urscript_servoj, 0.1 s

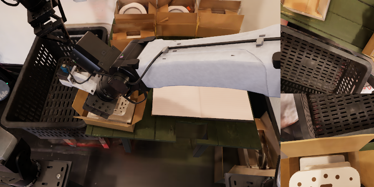R joints 66 113 84 -30 -2 -12, 192 144 83, 17 49 -86, 97 -21 7, 65. L joints -3 99 98 -80 17 62, 340 239 196, 12 -30 -95, -92 -39 1, 94. Camera -65 -11 550, 52 7 -85, 8 -100 -4
servoj([1.1600, 1.9743, 1.4622, -0.5183, -0.0358, -0.2122]) # right
rq_move(79) # right
servoj([-0.0585, 1.7353, 1.7114, -1.4032, 0.3026, 1.0824]) # left
rq_move(3) # left

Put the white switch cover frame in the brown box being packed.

servoj([1.1436, 1.9947, 1.4063, -0.4600, -0.0657, -0.2240]) # right
rq_move(94) # right
rq_move(0) # left
